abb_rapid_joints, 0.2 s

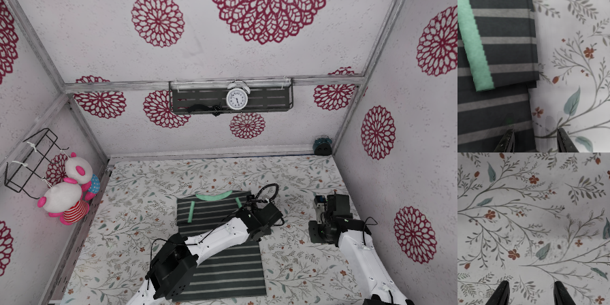R joints -11 77 51 -42 -4 -9, 293 -347 99, 41 0 -91, -1 -100 0, 40. L joints -56 145 123 -44 -19 -58, 364 -148 22, 50 -13 -86, 4 -98 17, 40. Camera -61 -44 887, 69 -1 -72, -3 -100 -2
T_ROB_R: MoveAbsJ [-10.8,76.6,50.8,-41.6,-4.3,-9.3], vmax, fine, tool0;
T_ROB_R: g_MoveTo 39.9;
T_ROB_L: MoveAbsJ [-56.3,145.4,122.8,-44.1,-19.5,-57.6], vmax, fine, tool0;
T_ROB_L: g_MoveTo 39.8;

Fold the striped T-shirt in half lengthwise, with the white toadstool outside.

T_ROB_R: g_MoveTo 40.0;
T_ROB_L: MoveAbsJ [-56.2,145.7,122.8,-44.6,-19.7,-57.8], vmax, fine, tool0;
T_ROB_L: g_MoveTo 40.4;
